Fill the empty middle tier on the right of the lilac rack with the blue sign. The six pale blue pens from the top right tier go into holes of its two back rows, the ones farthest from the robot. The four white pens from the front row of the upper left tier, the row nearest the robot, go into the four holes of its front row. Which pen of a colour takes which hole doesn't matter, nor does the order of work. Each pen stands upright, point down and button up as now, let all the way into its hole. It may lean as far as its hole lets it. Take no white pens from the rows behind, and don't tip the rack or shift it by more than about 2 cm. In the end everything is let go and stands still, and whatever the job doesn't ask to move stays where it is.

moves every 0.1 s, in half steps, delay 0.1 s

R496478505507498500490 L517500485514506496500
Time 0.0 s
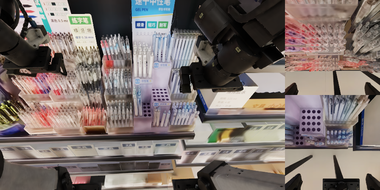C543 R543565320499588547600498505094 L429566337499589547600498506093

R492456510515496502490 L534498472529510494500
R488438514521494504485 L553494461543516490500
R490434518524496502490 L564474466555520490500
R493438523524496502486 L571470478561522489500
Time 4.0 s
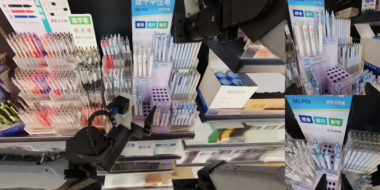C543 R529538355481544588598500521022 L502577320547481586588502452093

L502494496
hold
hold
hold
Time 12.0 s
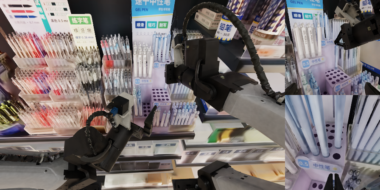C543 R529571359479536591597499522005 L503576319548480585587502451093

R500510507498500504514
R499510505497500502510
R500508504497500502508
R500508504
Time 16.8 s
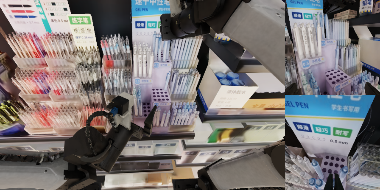C543 R523539369480545587597499523005 L503576319548480585587502451093

R503404489
R503418470
R504444446493502500496
R504494418492502498496
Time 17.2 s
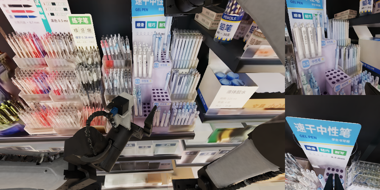C543 R523523369479539590597500523005 L503576319548480585587502451093

R502524407493502497496
R508562425499504498496
R515564448508506502496
R515550475515508505496
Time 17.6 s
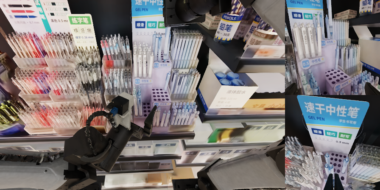C543 R523534356479546587597497525005 L503576319548480585587502451093

R506538494520506509496
R500534504522504510496
R500542504522504510496
R501514502520502509496
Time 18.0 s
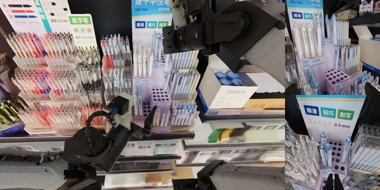C543 R524549355481544588597496523005 L503576319548480585587502451093

R502508508520502509496
R503510512518502510496
R505530511513502506496
R503520510510500505496
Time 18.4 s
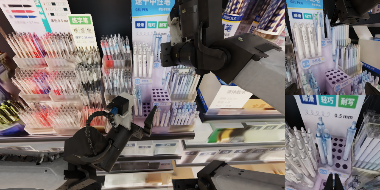C543 R524556356481541589597497522005 L503576319548480585587502451093

R501508509513498506496
R500500504513498506496
R499502503512498504496
R498500501510498505496
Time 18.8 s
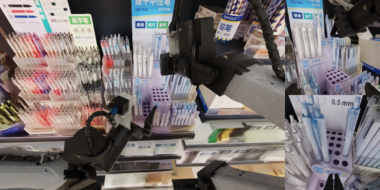C543 R524564358482540590598497521005 L503576319548480585587502451093

R500496500510498505496
R502494499509498504496
R501494497507498503496
R501492497507498503496
